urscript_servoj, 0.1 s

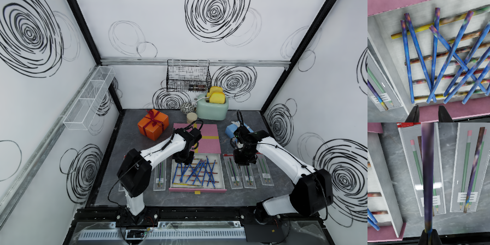R joints 20 84 67 -74 -1 25, 228 -223 129, -1 0 -100, -10 -100 0, 6. L joints -45 103 84 -72 0 -29, 240 82 117, 0 0 -100, -25 -97 0, 20. Camera -117 97 884, 64 -2 -77, -1 -100 2
servoj([0.3537, 1.4609, 1.1612, -1.2857, -0.0161, 0.4293]) # right
rq_move(240) # right
servoj([-0.7865, 1.7939, 1.4580, -1.2548, -0.0046, -0.5026]) # left
rq_move(202) # left

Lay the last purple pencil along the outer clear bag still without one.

servoj([0.0664, 1.3641, 1.0061, -1.2366, -0.0158, 0.0973]) # right
rq_move(255) # right
servoj([-0.8251, 1.8174, 1.3942, -1.1583, -0.0042, -0.2954]) # left
rq_move(201) # left
